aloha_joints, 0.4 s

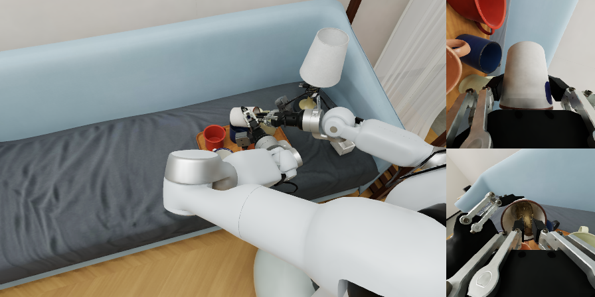R joints -40 74 -14 78 43 -17 -7, 592 104 205, 62 70 -35, 62 -71 -34, 18. L joints 2 -57 83 -89 138 -39 58, 614 128 195, 95 0 -30, 30 23 93, 75. Camera 12 406 974, 52 -17 -84, -31 -95 0
[0.035, -0.991, 1.446, -1.555, 2.417, -0.685, 1.008, 0.75, -0.690, 1.286, -0.239, 1.362, 0.759, -0.292, -0.118, 0.18]

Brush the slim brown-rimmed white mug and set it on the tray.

[0.034, -0.990, 1.448, -1.561, 2.419, -0.680, 1.004, 0.34, -0.473, 1.138, -0.613, 1.365, 0.079, -0.058, -0.084, 0.00]
